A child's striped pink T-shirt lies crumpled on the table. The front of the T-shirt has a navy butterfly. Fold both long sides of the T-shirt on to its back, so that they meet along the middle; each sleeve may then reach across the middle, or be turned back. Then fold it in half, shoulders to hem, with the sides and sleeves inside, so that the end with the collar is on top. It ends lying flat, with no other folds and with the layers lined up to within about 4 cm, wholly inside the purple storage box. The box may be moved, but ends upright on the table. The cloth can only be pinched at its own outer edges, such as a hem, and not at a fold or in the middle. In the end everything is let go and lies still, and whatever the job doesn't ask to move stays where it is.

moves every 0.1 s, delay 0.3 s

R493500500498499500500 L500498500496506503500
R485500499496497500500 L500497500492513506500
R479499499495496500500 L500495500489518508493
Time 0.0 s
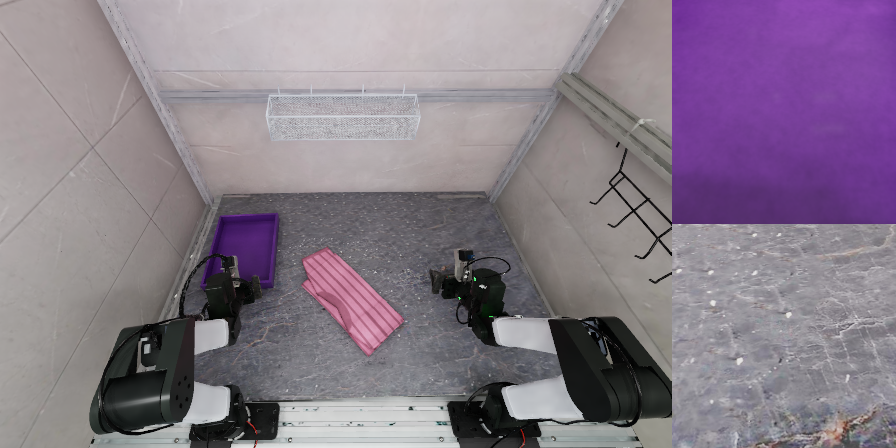C550 R585682357488546588599506511094 L427688352484555582598501518093

R475494502496496501500 L501494499487522510493
R476489505497497501500 L504493499487525510492
R477488506497498501500 L506493499486526510500
R477489505496498501500 L507493498486526510494
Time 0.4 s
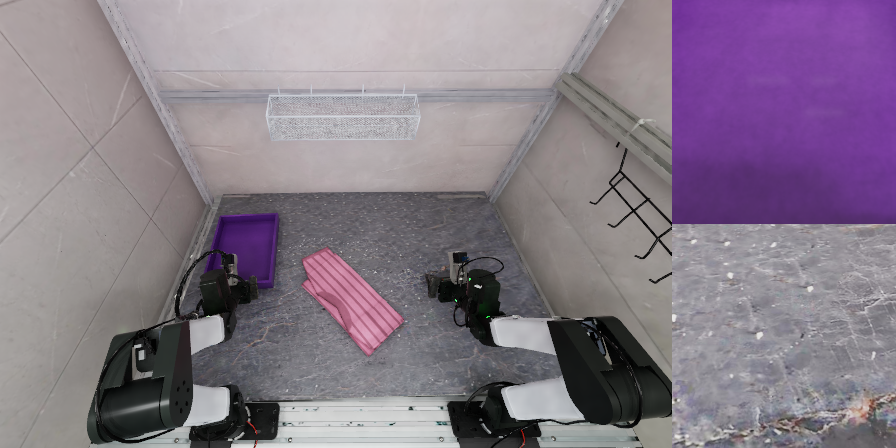C550 R580685355485551584599506514094 L425687352488560579599507510089

R477490504496498501500 L507494497486527510500
R478491503495498501500 L507495495486526510494
R478491503495498501500 L506496494486526510500
R477490503495497501500 L506498493485526509494
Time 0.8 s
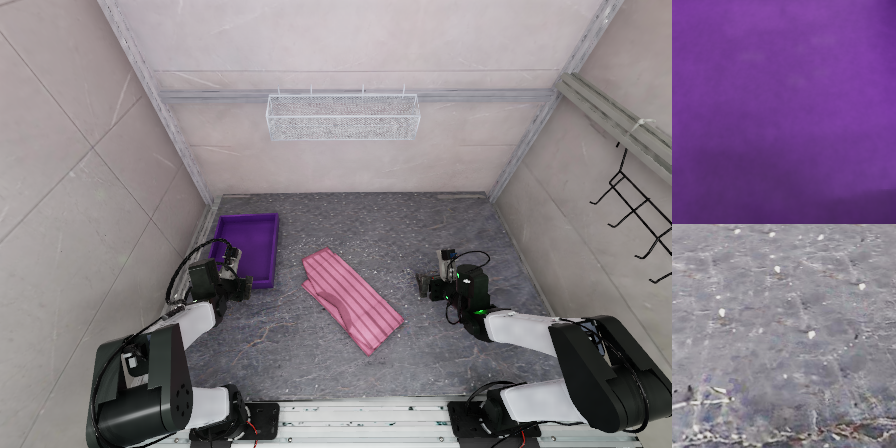C550 R573685355480556581598507519094 L425685353499569572598516487081

R476491503496497501500 L506500492484526509500
R476492503495497501500 L505500492484526508494
R476494502495497501500 L506499491484526508500
R476496502494498501500 L505499491484526508494
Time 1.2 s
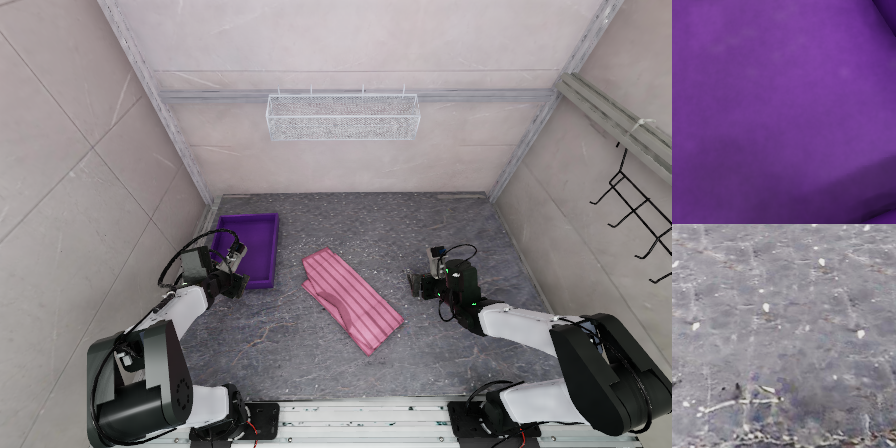C550 R566684355477561576597509523094 L425682353506577563590523463074

R476498501493498500500 L505499490484525508500
R476499501493498500500 L505499489483525508494
R476498501493497500500 L504499488483525509500
R476498501493497500500 L503498487483525509494
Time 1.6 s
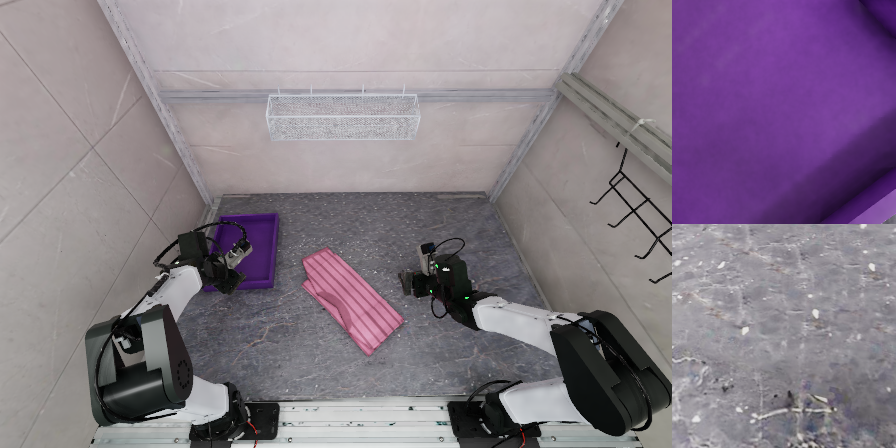C550 R558683355472564572596511527094 L424680354511585551577525441067

R476498501493497500500 L504498486482525510500
R475498500493497501500 L505498486482525510494
R474498499493497501500 L505498486482525510500
R474498499493496501500 L503498485481524510494
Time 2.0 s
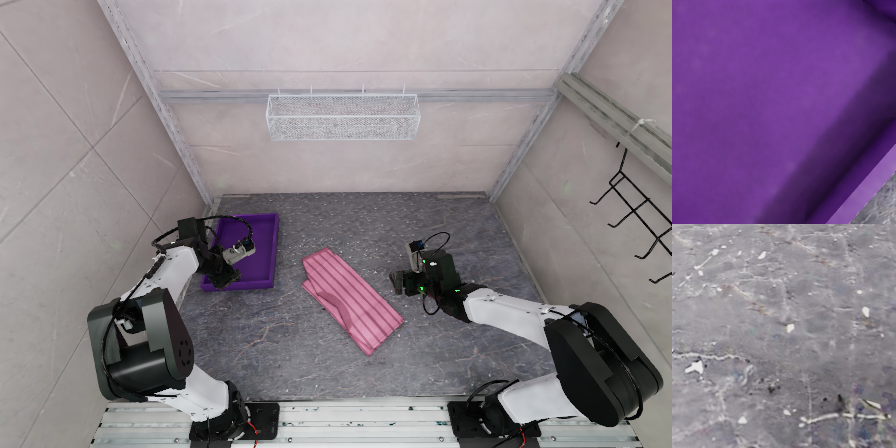C550 R551683355470569566595513530094 L423678354513592537559523423060

R473498499493496501500 L502498484481524510500
R472498499492496501500 L502498484481524509495
R471498498492495501500 L502498482481524509500
R464499497491494500494 L502499482482521508500
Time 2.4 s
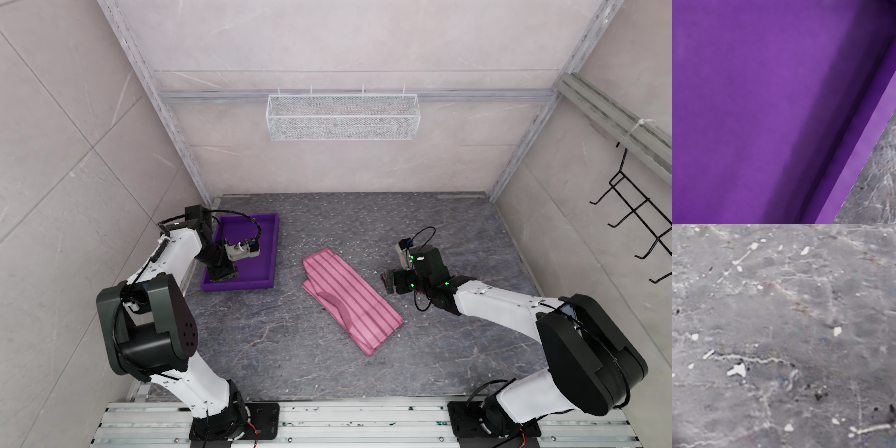C550 R544683355468573560593514533094 L423676355509597523538518409053

R459500496489494498494 L501501482484519507500
R454501495488493497487 L501504482486513505500
R453502493487493496490 L500506484489509503500
R457503491486493495494 L501507486491506502500
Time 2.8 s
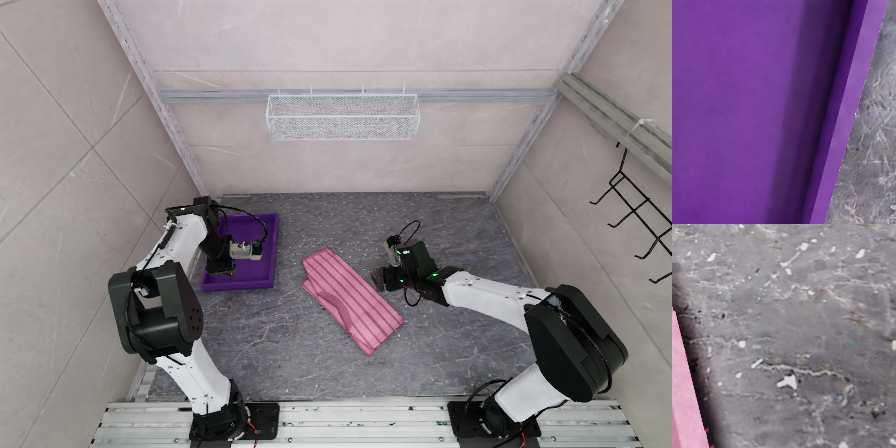C550 R536683355465577554592517536090 L423675355503599510517509402049

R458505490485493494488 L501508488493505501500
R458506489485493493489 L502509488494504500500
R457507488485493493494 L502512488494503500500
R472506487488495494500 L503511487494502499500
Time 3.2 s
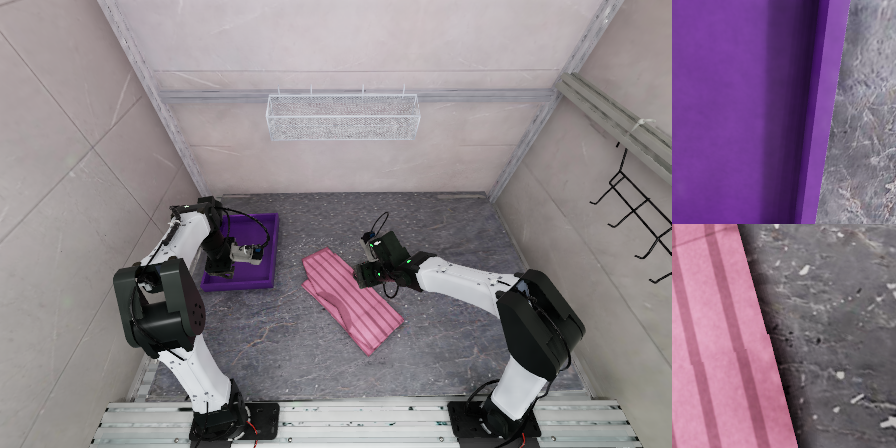C550 R520683356463583543589518542076 L422676354500600505509505401049

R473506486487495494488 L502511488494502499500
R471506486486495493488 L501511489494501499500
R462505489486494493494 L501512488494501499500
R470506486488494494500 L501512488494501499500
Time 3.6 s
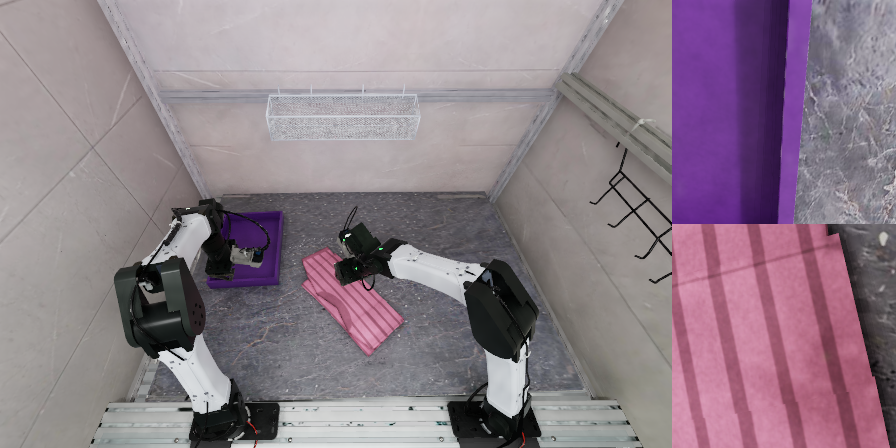C550 R507684356465588531587518546066 L422678353499600504508504400049

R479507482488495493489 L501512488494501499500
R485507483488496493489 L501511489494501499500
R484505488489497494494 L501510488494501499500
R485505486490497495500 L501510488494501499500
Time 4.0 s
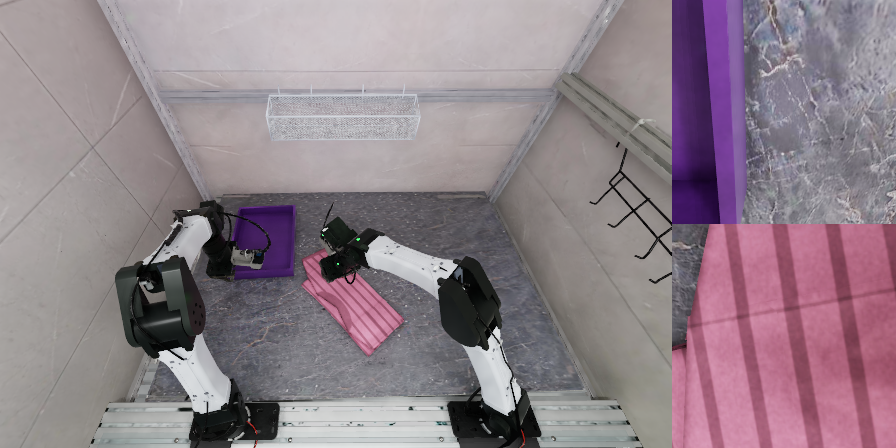C550 R495684356466592522585519550055 L422680353499600504507504400049

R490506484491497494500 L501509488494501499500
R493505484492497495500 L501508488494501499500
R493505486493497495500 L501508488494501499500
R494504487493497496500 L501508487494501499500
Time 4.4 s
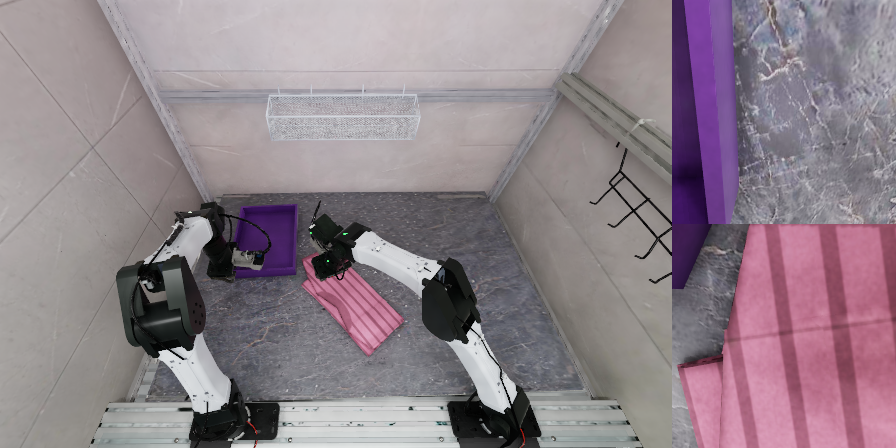C550 R489685356468594515584520551046 L422681353499600504507504400049

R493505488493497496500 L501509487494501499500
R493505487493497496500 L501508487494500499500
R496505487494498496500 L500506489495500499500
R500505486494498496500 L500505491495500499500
